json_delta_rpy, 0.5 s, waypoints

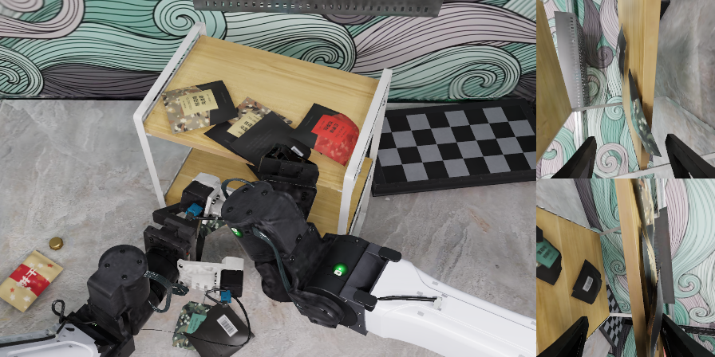R 328 -8 313, 94 8 -32, 33 -24 91, 72. L 347 102 178, 89 -44 -14, -13 7 -99, 72. Camera -126 0 924, 59 0 -81, 0 -100 0

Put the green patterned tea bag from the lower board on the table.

{"right": {"position": {"x": -15.8, "y": 7.8, "z": -13.1}, "rotation": {"roll": -0.5, "pitch": 1.2, "yaw": 0.5}}, "left": {"position": {"x": 0.2, "y": -0.2, "z": -1.5}, "rotation": {"roll": 0.1, "pitch": 0.2, "yaw": 0.1}, "grip": 0.79}}
